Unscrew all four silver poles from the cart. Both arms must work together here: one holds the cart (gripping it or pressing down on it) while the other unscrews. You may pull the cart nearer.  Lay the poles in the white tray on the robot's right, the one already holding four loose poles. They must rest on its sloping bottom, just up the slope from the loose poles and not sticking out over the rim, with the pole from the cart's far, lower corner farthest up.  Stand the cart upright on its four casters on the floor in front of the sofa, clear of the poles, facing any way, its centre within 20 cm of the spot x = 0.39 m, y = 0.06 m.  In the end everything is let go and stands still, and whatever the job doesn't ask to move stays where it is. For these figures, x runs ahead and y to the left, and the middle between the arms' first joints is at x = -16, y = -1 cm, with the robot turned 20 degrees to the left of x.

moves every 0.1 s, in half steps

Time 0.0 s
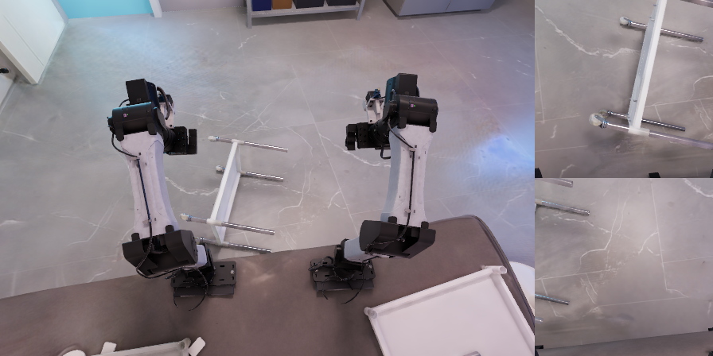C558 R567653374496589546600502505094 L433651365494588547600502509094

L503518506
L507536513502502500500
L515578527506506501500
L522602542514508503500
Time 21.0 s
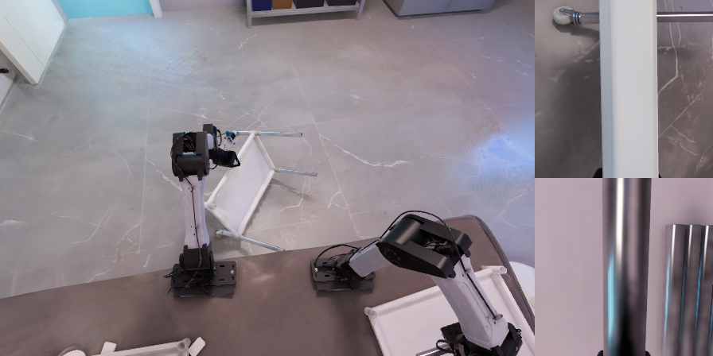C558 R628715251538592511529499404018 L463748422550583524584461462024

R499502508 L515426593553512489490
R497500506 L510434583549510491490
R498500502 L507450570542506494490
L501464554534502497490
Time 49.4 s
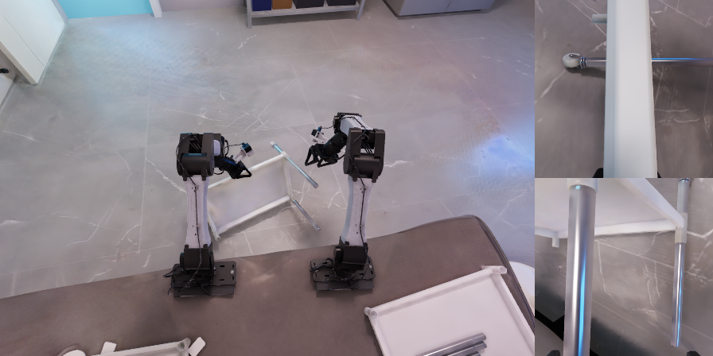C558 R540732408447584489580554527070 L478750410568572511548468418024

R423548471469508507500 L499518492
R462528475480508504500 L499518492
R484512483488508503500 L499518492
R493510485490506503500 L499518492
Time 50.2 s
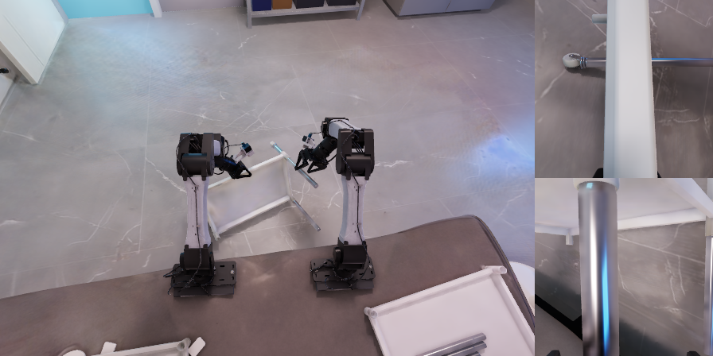C558 R533737405445582483579558519070 L478750411568572511548468418024

R497502490 L499518492
R498498496 L497518492
R500500496 L499518492
L499518492
L499518492
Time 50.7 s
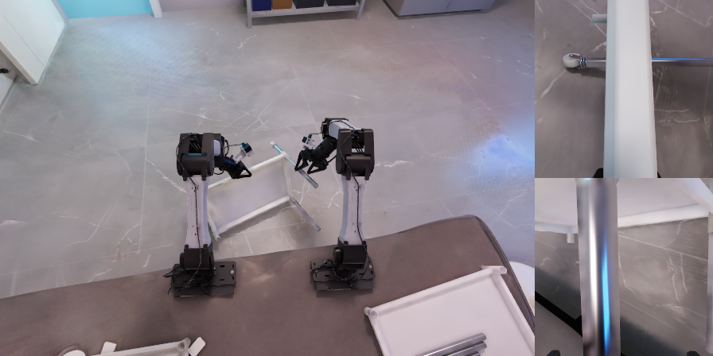C558 R533737404444581482579558518070 L478750411568572511548468418024

L499518492
L499518492
L499518492
L497518492
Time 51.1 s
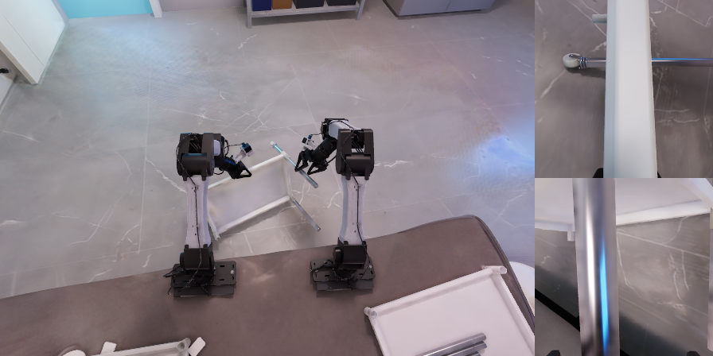C558 R533737404444581481579559518070 L478750411568572511548468418024

R500498504 L497518492
R500498504 L499518492
L499518492
L499518492
L499518492
R482504502 L497518492
R466506503502496500500 L499518492
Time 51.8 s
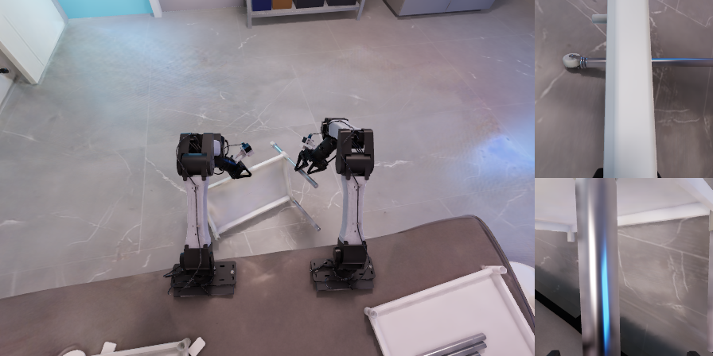C558 R532737404444581482579558518070 L478750411569572511548468418024

R470506503 L499518492
R476506504 L499518492
R488504505502502500460 L497518492
R497504508502504500460 L499518492
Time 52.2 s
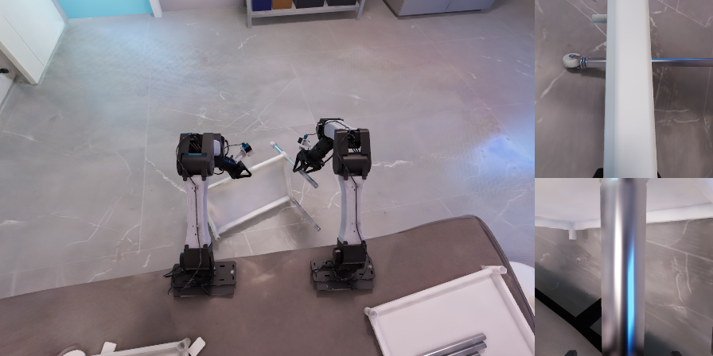C558 R529737403445581480578558521042 L478750411569572511548468418024

R497504508502504500460 L499518492
R499502506502504500468 L497518492
R498502504500502500478 L497518492
R498502504502502500482 L499518492
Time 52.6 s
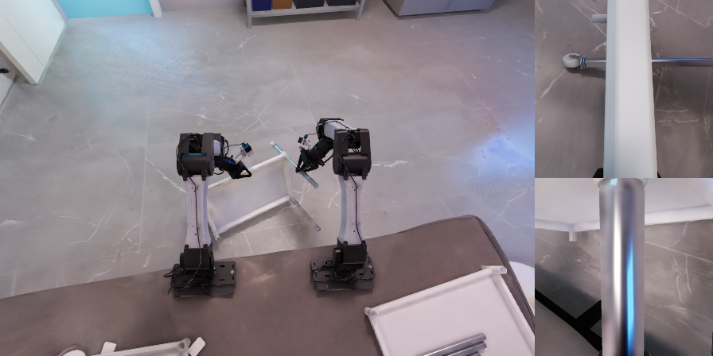C558 R529737404445581481579558520018 L478750411569572511548468418024

R498502504502502500482 L499518492
R498502504502502500482 L499518492
R500504504507498491490 L497518492
R500504504511494485490 L497518492
R504504504521488464490 L499518492499502506490
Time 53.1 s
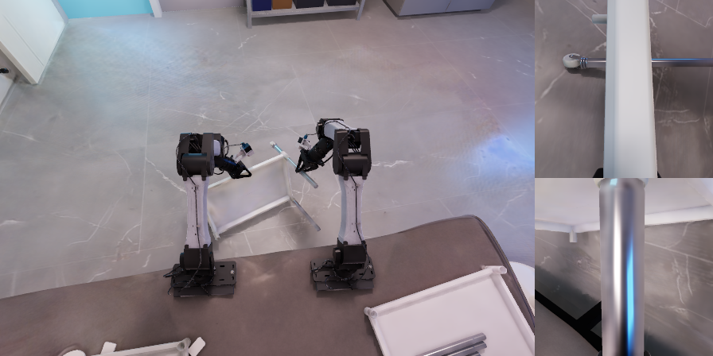C558 R529737404445582482579558520018 L478750411569572512547468418024

R508506503531480443490 L499518492499502506490
R513506507545470419490 L499518490499502506490
R515506511552464407490 L499518490499500506490
R517502512553462401490 L499518490499500506490
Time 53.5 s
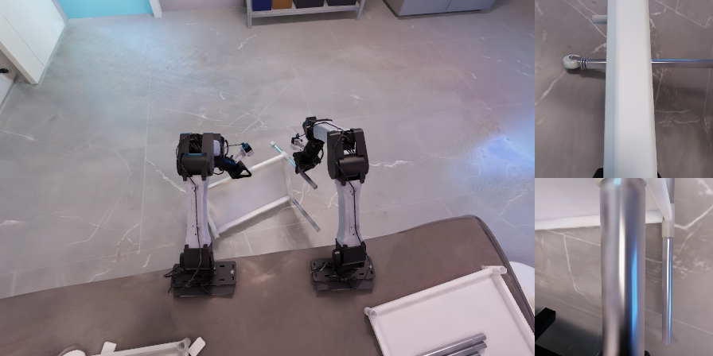C558 R531738404479598494590522537018 L478750411569571512547468418024

R517500514553460401490 L497518490499500506490
R517496514553460403490 L497518490499500508490
R517494514551460403490 L497518490499500508490
R517490512551462403490 L499518490497500508490
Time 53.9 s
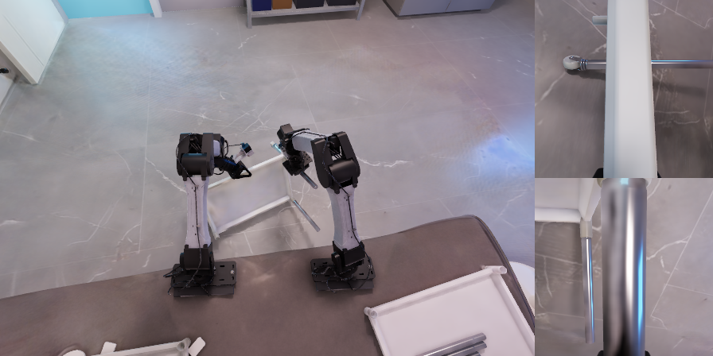C558 R534738406527594520579467552018 L478750411569571512547468418024

R515488511549462405490 L497518490497500508490
R515486507546464411490 L497518490497500508490
R513484507542466416490 L497518490497500508490
R511484507532472431490 L497518490497500508490
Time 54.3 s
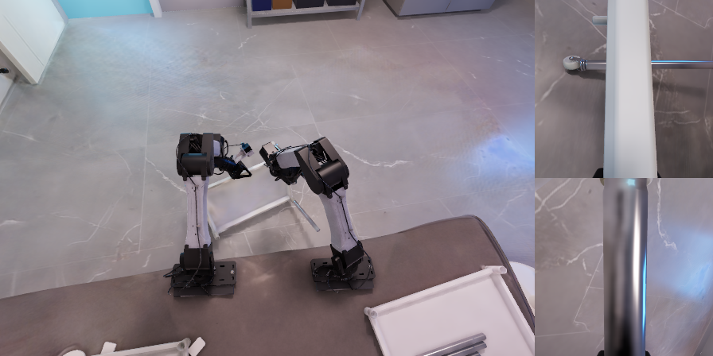C558 R535736407556568546547427550019 L478750411569571512547468418024

R509484505523478446490 L497518490497500508490
R505486506513486465522 L497518490497500508490
R502488504506490475522 L497518490497500508490
R502490502502494484519 L497518490497500508490
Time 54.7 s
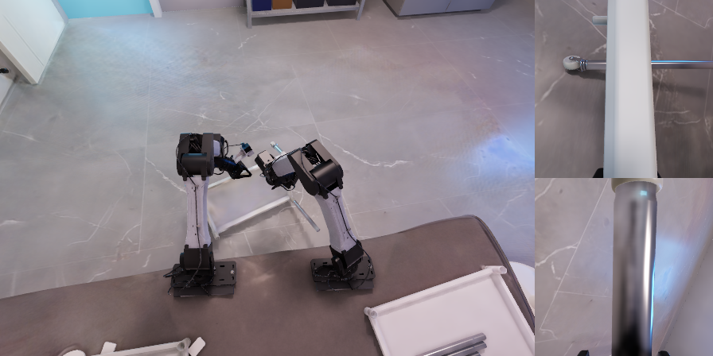C558 R535736408560558554534419548039 L478750411569571512547468418024

R510486501502496484500 L497518490497500508490
R514484499502498484500 L497518490497500508490
R514484499502498484500 L497518490497500508490
R514486497503500486500 L497518490497500508490
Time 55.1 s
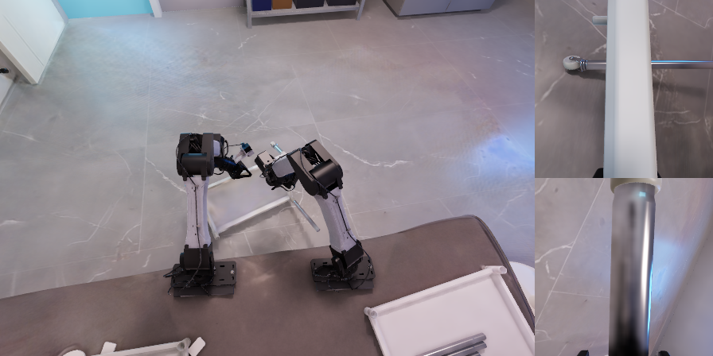C558 R535735408562556556531418548039 L478750411569571512547468418024

R510488499501500490500 L497518490497500508490
R506492499 L497518490497500508490
R502496498 L497518490497500508490
L497518490497500508490
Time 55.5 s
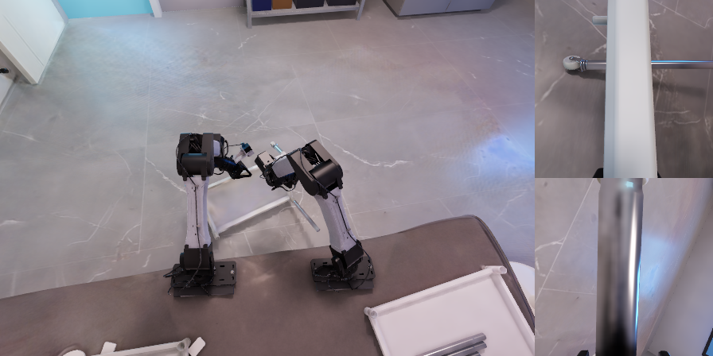C558 R536734408564553556528416547039 L478750411569571512547468418024

L497518490497500508490
L497518490497500508490
L497518490497500508490
L497518490497500508490
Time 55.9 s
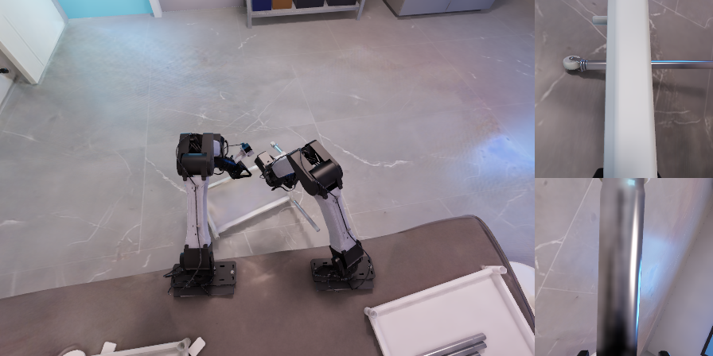C558 R536734408564553556527416548039 L478750411569571512547468418024

L497518490497500508490
L497518490497500508490
L497518490497500508490
L497518490497500508490
R498502500502502504500 L497518490497500508490
R498506500504502504500 L497518490497500508490
R498506500504502504476 L497518490497500508490
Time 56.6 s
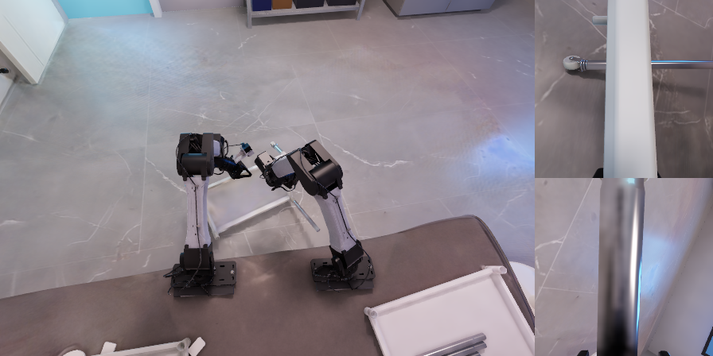C558 R536734408564553556528416547034 L478750411569571512547468418024

R500504500504502502476 L497518490497500508490
R500506500502500502487 L497518490497500508490
R500506500 L497518490497500508490
R502506500 L497518490497500508490
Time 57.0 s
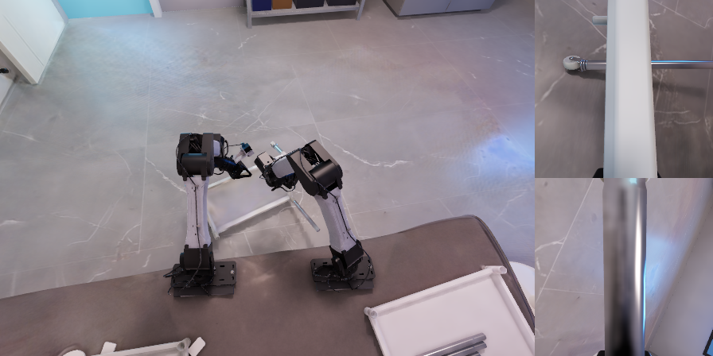C558 R536734407564553556528416547019 L478750411569571512547468418024

L497518490497500508490
R509498487500506498500 L497518490497500508490
R515492472495512494500 L497518490497500508490
R526486455495512494500 L497518490497500508490
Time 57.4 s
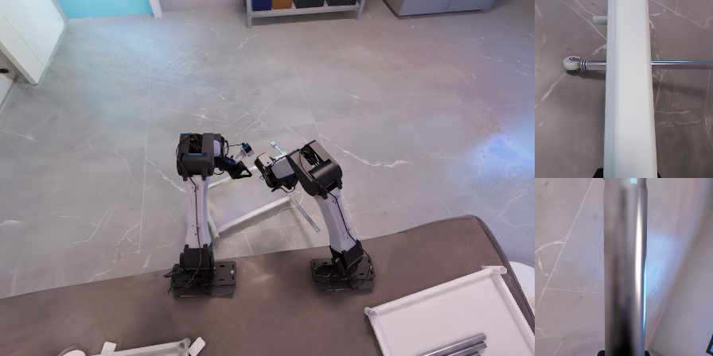C558 R536734406564553555530416545019 L478750411570571512546468417024

R535478441495508494500 L495518490497498508490
R538474438495504492500 L495518490495498509490
R538470438493502495500 L495518490495498509490
R523476462496500496481 L495518490495498509490
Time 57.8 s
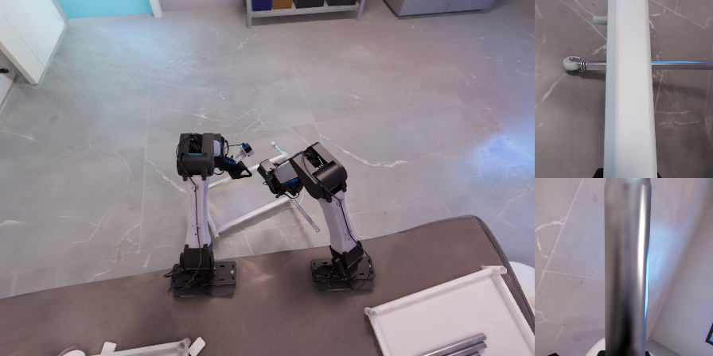C558 R542733397567552553529416545019 L478750411570571512546468417024

R512480481498500498482 L495518490495498509490
R500480496500500500482 L495518490495498509490
R496478502 L495518490495498509490
R496478502 L495518490495498509490
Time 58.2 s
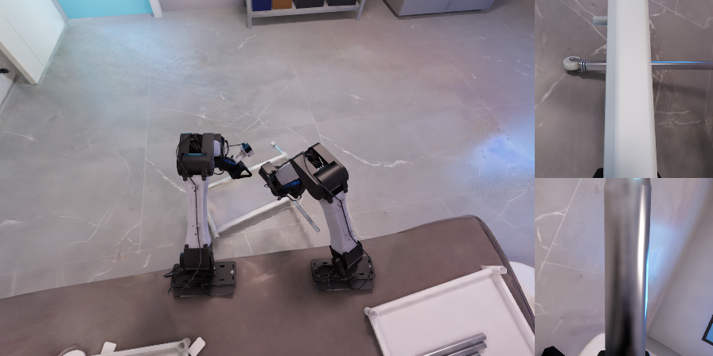C558 R543733395568552552528416547018 L478750411570571512546469417024

R496478502 L495518490495498509490
R496478504 L495518490495498509490
R496484504 L495518490495498509490
R496490504 L495518490495498509490
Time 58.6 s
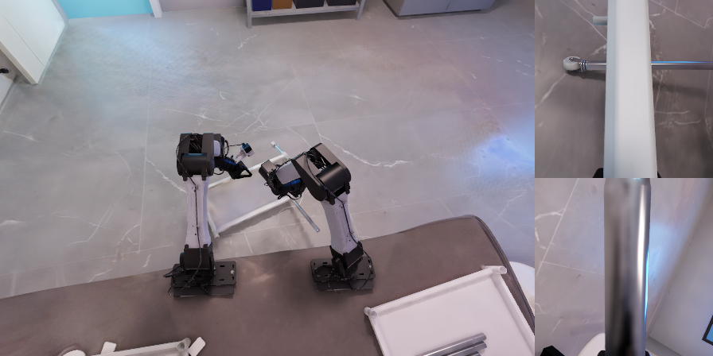C558 R543730395568552552529416546018 L478750411570571512546469417024

R498498504 L495518490495498509490
L495518490495498509490
L495518490495498509490
L495518490495498509490
L495518490495498509490
L495518490495498509490
L495518490495498509490
L495518490495498509490
L495518490495498509490
R518496500497502508490 L495518490495498509490
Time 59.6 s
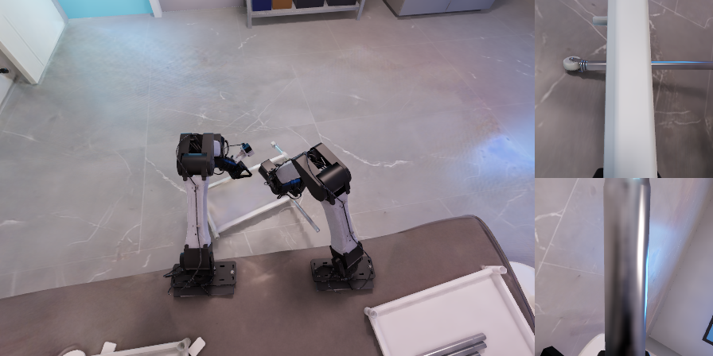C558 R542730396567552552529416546018 L478750411570571512546469417024

R538490498494506517490 L495518490495498509490
R581476490487510535490 L495518490495498509490
R621466483481516552490 L495518490495498509490
R640460469478516568490 L495518490495498509490
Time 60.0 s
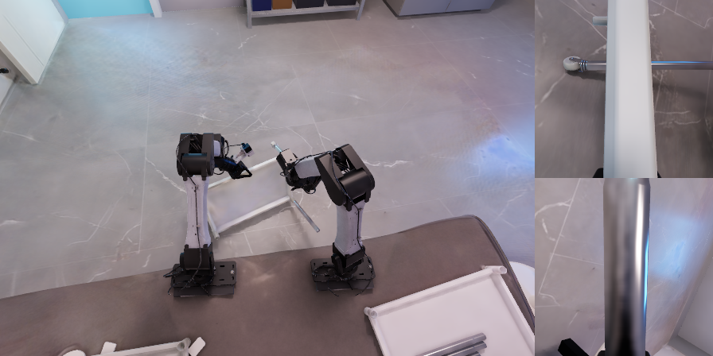C558 R558724394562565543548425545018 L478750411570571512546469417024

R635464459479512578490 L495518490495498509490
R621472438486506584490 L495518490495498509490
R607482422490504585490 L495518490495498509490
R594490405494504581490 L495518490495498509490
